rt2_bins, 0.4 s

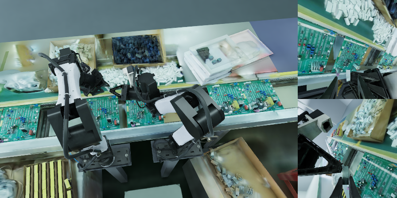R 257 101 394, 37 90 -21, 43 -37 -82, 9. L 266 134 410, 22 -48 -85, 38 -76 53, 30. Camera -202 3 1106, 49 -7 -87, -12 -99 1

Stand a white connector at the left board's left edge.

0 128 128 128 128 128 128 249 130 124 122 124 130 128 172
